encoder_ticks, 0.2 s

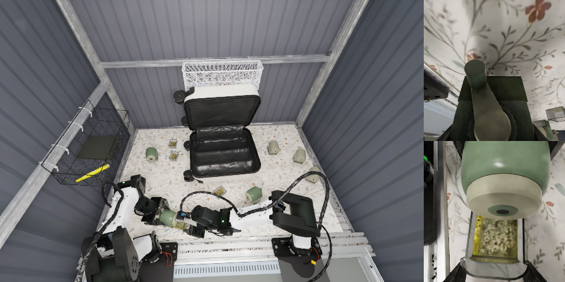R joints 78 109 56 10 0 -1, 98 163 40, 15 72 -68, 98 -19 2, 53. L joints 12 67 39 -75 26 -61, 124 257 79, -10 -47 -88, 97 -24 1, 62. Camera -124 49 873, 65 -1 -76, -4 -100 -2
2936,3292,2682,2165,2043,2033,53,2185,2810,2493,1193,2339,1358,62

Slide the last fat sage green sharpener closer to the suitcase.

2936,3262,2682,2141,2043,2033,42,2186,2811,2493,1186,2336,1363,52
